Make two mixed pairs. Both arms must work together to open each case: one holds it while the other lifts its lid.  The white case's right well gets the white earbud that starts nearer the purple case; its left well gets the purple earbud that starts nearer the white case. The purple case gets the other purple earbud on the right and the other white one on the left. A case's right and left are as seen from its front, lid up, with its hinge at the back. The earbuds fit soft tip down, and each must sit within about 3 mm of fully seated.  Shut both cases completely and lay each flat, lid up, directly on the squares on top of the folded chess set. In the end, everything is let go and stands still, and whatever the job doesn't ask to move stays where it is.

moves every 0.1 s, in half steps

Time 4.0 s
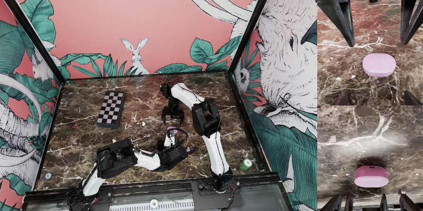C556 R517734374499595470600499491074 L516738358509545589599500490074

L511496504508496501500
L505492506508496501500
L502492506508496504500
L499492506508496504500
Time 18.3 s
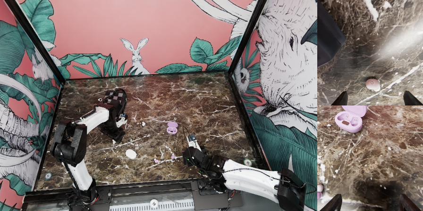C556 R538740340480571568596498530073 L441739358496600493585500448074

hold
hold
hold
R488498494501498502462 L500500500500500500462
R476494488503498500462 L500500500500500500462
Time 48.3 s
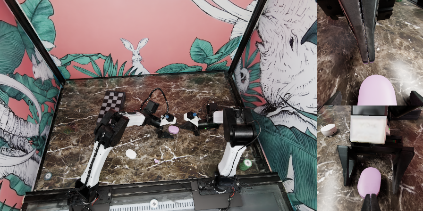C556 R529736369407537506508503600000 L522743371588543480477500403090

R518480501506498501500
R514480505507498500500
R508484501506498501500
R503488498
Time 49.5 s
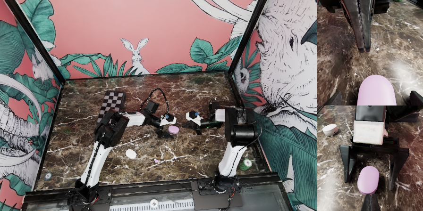C556 R531734370407537506507501600000 L522743371588543479477499403090

R500496500
hold
hold
hold
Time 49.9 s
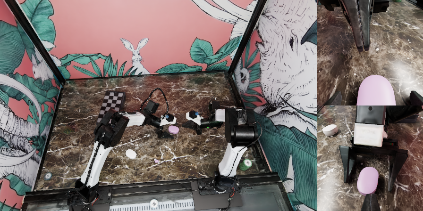C556 R531733370407537506507500600000 L522743371588543479477499403090

R499496498500508500540 L500500500502500499460
R495490496500514500540 L500500500502500499460
R485482486499528498540 L501500502502500499462
R475480483499540498535 L502500503503500498483
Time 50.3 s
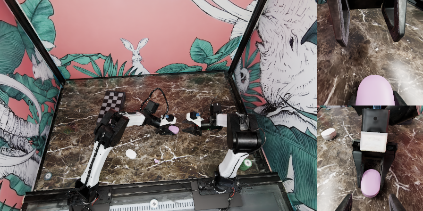C556 R530730366408536513514501599055 L522743371588543479477497403042

R459484478498550497527 L502500503503500498491
R449488485499558496510 L502500503503500498494
R445490493502562496500 L501494504503500498494
R447488499503566498500 L500490503503500498494
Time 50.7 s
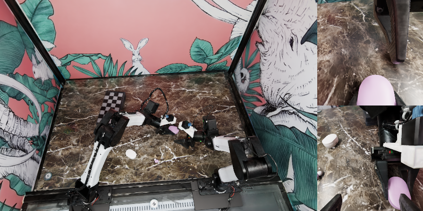C556 R520730354412540526530503595073 L522743371588543479477497403040

R459484512507564500500 L498488504503500498504
R462484513508566501500 L494476505503496498500
R463486510510566503500 L488464507503490498500
R460488500510566503500 L482454509503486498500
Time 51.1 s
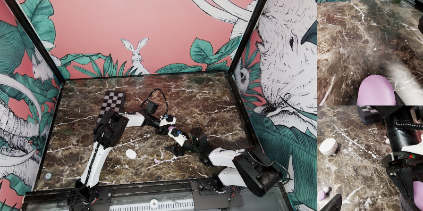C556 R509732346419544539545503589073 L521743369588543479479495402040

R464486502511570504500 L474448522506476498500
R466482505513572508500 L472448536510470497500
R466480505513574511500 L468452544510464497500
R483474525514564512500 L479460543512470496500
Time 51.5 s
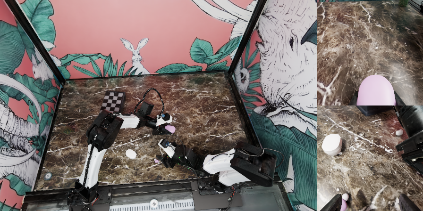C556 R500737336430550551558499582073 L516739370589544489491494401040

R475460526516566518500 L473462547512468496500
R463458517517566520500 L461460551512466496500
R447470489516562518500 L446458558512460496500
R452480486512564516500 L434452569515458497500
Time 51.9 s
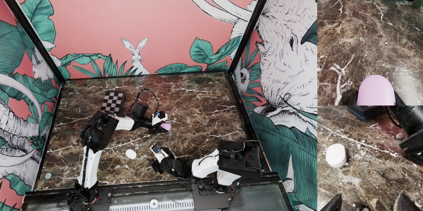C556 R490736331439547564571497570073 L510737374589545502506493400040

R466488491512568513500 L429450572515458497500
R473492490512568513500 L426450572515458497500
R484500492513564511500 L422454570515460497500
R494504492515562507500 L421458568515462497500
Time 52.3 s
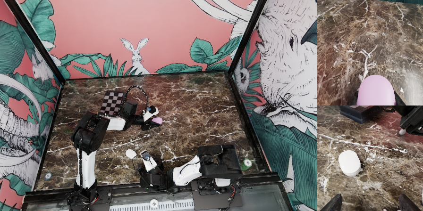C556 R480737326454547576585499552073 L498734382587545519525493403040

R500508493515560504500 L418458568514464499500
R509502498517548503500 L439462555514472499500
R517504503520544503500 L439462552514472499500
R522508506520544500500 L435464553514472499500
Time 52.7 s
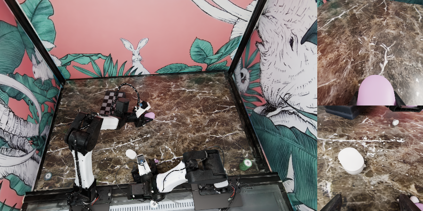C556 R476740323471549582594499534073 L487732388583545531538494408040

R511510502520544500500 L421464558513468501500
R511502502521534502500 L435464553514474499500
R520496507523526501500 L434462551514474499500
R524494512524520499500 L431464551514474499500
